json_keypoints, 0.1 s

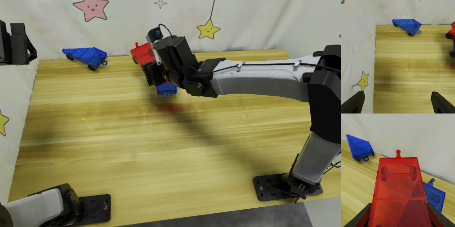R 397 58 119, 74 38 -56, 46 -89 0, 71. L 274 348 315, 50 -2 -86, 0 -100 2, 92. Camera -38 87 631, 44 -11 -89, -12 -99 6
{"right": {"points": [309.1, 12.1, 186.3, 376.6, 98.5, 119.6, 418.4, 17.6, 119.3]}, "left": {"points": [213.9, 350.4, 418.2, 274.3, 292.4, 315.5, 274.5, 404.6, 313.6]}}

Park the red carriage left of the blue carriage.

{"right": {"points": [310.2, 55.9, 174.0, 401.8, 104.1, 108.3, 414.0, 55.7, 108.8]}, "left": {"points": [213.9, 350.3, 418.3, 274.3, 292.3, 315.7, 274.5, 404.5, 313.8]}}
